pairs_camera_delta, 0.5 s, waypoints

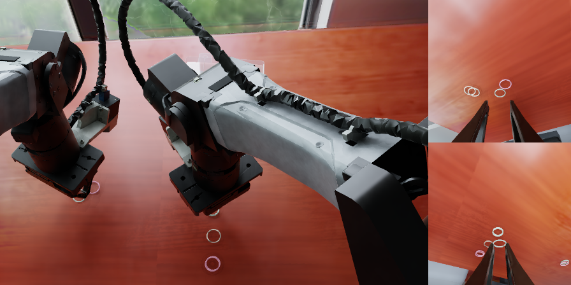R 3 80 714, 1 50 86, 83 -49 28, 20. L -197 60 731, 0 52 86, 87 43 -26, 34. Camera 696, 0 -50 -87

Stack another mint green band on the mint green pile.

R: position x=-1 y=+12 z=+16 rotation rx=+0.1 ry=-0.1 rz=+0.0 grip=-3 | L: position x=+1 y=+12 z=+16 rotation rx=-0.1 ry=-0.3 rz=+0.0 grip=+1
